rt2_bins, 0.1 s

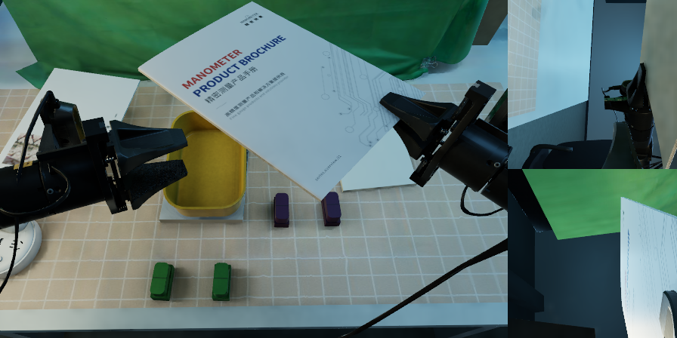R 289 -154 392, 71 71 -3, -11 7 -99, 4. L 225 98 382, 40 -90 -16, 7 -15 99, 50. Camera -4 5 732, 52 1 -86, 1 -100 -1

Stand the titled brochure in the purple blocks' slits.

0 128 128 128 128 128 128 255 129 128 130 124 128 128 131
